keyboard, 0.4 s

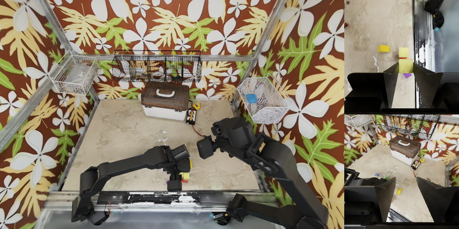R 151 493 293, -34 63 70, 90 1 43, 47. L 38 747 222, 39 92 0, -1 0 -100, 27. Camera 881, 0 78 63, 100 0 0

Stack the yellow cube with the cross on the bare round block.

R> x1 L> f11 w1 x7
